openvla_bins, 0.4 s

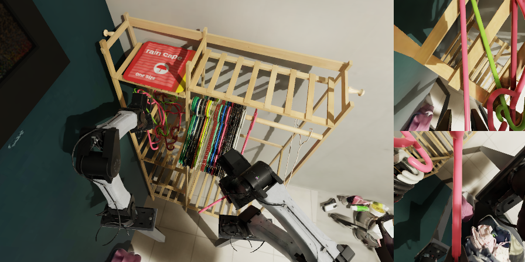R 107 221 736, -18 45 87, 49 81 -32, 5. L -250 -23 1009, -10 13 99, 96 -24 13, 23. Camera 921, 1 -51 -86

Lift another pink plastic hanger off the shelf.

150 121 139 148 140 99 0 122 100 149 157 119 129 62
